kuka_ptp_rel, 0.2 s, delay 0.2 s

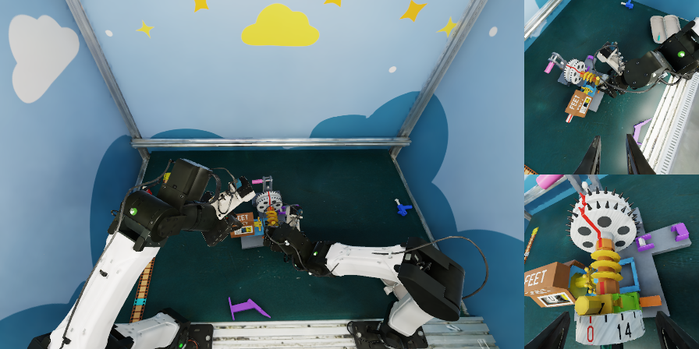R joints 61 95 48 5 27 54, 292 5 101, 74 29 -61, 3 -91 -40, 85. L joints -30 69 96 -79 18 25, 195 127 352, 33 -56 -76, -87 -49 -1, 24. Camera -112 78 906, 63 -3 -78, -2 -100 2

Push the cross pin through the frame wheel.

R: PTP_REL {A1 1.09, A2 -1.73, A3 -0.99, A4 -1.38, A5 0.77, A6 0.73}
R: GRIP(85.2)
L: GRIP(23.0)
